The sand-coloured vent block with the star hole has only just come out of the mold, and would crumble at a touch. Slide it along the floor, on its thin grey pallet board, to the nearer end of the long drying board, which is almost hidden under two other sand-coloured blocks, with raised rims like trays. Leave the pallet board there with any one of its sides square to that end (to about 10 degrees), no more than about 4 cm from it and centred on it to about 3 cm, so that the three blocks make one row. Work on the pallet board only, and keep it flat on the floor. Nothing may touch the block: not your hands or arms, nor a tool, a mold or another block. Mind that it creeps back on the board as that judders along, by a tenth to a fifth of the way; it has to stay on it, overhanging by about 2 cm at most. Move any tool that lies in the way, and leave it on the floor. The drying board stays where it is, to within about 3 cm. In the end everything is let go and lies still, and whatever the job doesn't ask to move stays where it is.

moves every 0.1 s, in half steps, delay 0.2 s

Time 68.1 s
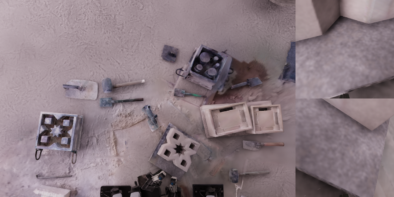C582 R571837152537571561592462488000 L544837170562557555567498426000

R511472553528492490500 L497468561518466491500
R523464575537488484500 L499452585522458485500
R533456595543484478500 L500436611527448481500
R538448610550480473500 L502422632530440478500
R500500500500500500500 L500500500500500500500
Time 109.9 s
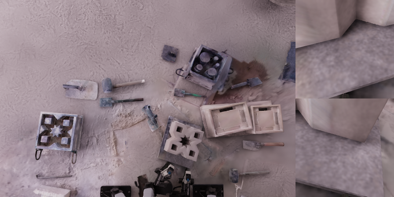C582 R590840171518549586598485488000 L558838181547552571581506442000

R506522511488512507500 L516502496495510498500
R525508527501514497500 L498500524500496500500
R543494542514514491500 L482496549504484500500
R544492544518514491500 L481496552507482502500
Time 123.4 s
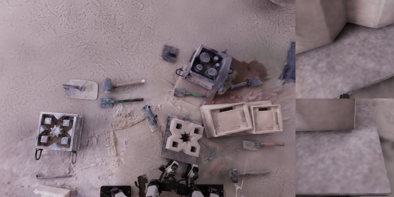C582 R596843177516560578597505476000 L564838186547555569582502442000

R503486509508502499500 L496500506
R513478501513512495500 L497506492501506502500
R523472494517524494500 L498510482501512504500
R517478500519522499500 L496510484501512504500
R505490509522514507500 L493510492502506506500
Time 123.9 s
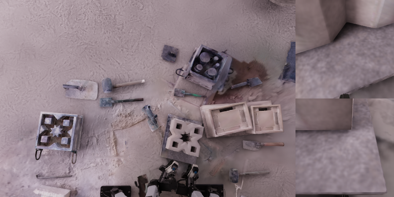C582 R597842177521560577597500474000 L564838185548555568581501442000

R503494514517506506500 L493508498
R504494518513504501500 L492506501
R518472532525504493500 L492504503
R529452545541506483500 L492504503
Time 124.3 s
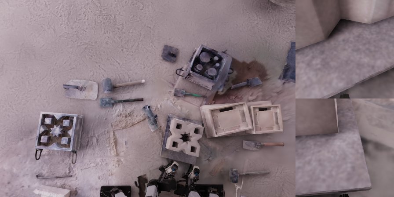C582 R599841176526557578595501468000 L564838184550556566579501439000

R536428557556506477500 L495504504
R540406568569504474500 L495504504
R545386577583500470500 L498500505
R552362583597498462500 L498498505
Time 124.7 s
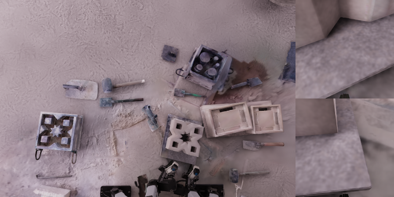C582 R599841176527557578594501466000 L564839184550556566579503438000

R548364585595498463500 L500498504
R547364583593498464500 L500498504
R547364583591498464500 L499498503
R547364581591498464500
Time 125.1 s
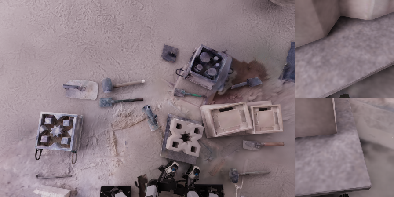C582 R599841176528555579594501466000 L564839184550556566578503438000

R545364582591498464500
R545364582591498464500
R545364582591498464500
R545364582591498464500
R545364582591498464500
R545364582591498464500
R545364582591498464500
R545364582591498462500
R545364582591498462500
R500500500500500500500 L500500500
hold
R507486506
R511486507
R509486507
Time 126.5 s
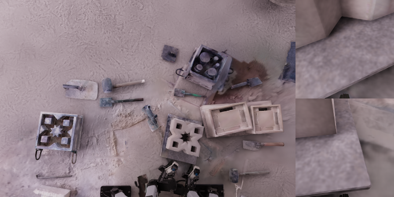C582 R599841176528555579594502465000 L564839184550556567579503438000

R509488507507498495500
R509488507507498495500
R509488507507500495500
R509488507509500495500
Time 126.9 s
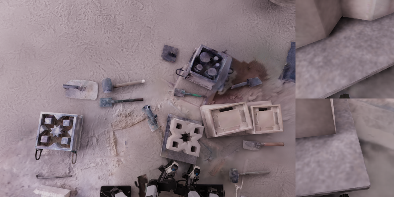C582 R599841176528557578594502465000 L564839184550556567579503438000

R509490507509500495500
R509490507507500495500
R507494512508496497500 L502500495500502500500
R502498516508494499500 L504500488499504498500
R517474530522496490500 L505500490
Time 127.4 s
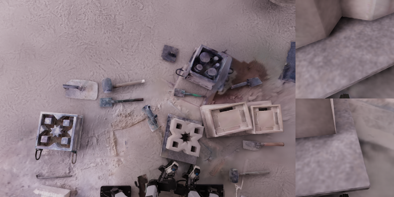C582 R599841176528557578594502465000 L564839184550556567579503438000

R533450543537502480500 L502502495
R537424555554504478500 L501504497
R539404566568504475500 L501504497
R546384573580502468500 L503504497
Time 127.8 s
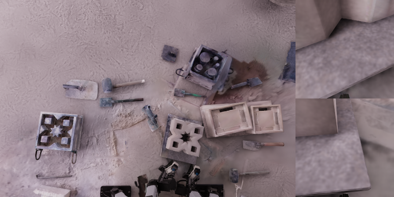C582 R599841176526557578595501468000 L564838184550555567579503438000

R552360579595502463500 L504504499
R550362578593500464500 L503502497
R500500500500500500500 L500500500500500500500
R500500500500500500500
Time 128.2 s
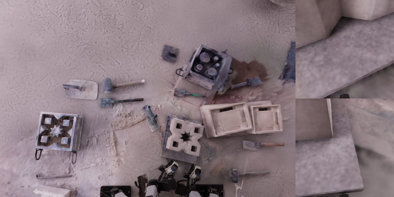C582 R602840177529554579594498467000 L564839184550555567579503438000

R495504498
R496498500
R496498500
R494500500
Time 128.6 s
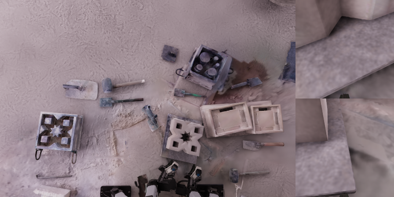C582 R603839176530552580594496467000 L564839184550555567579503438000

R494500500
R494500500
R494500500
R473510501495500510500 L505500496500502500500
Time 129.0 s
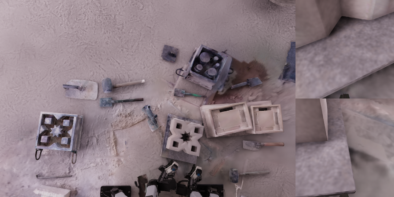C582 R603839176529554579595496468000 L564839184550555567579503438000

R455520504494498519500 L507502491498506501500
R457522505494498517500 L508502493
R460524506493500515500 L507500495
R461516510496498512500 L508500497
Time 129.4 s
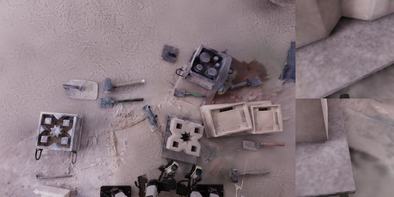C582 R603839176529555579595496468000 L564839184550555567579503438000

R462514514499500513500 L508500497
R486494526513502506500 L508500497
R507476538525504499500 L508500499
R507476538526506501500 L508500499
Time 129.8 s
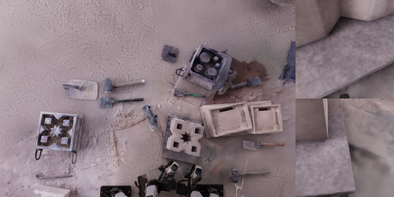C582 R603840176529556578595495468000 L564839184551555566578503438000

R516454549540506494500 L506500500
R527432561555506488500 L507498502
R534410569569504479500 L506498504
R541392577580504473500 L505498507
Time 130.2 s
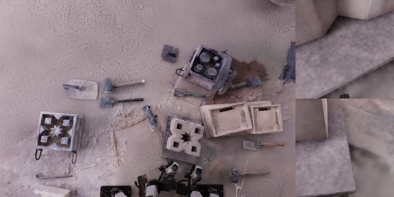C582 R603840176529555578595496468000 L565839183552556565577503436000

R548386578583506471500 L505498507
R500500500500500500500 L500500500
R500500500500500500500 L500500500500500500500
R469538479483498523500
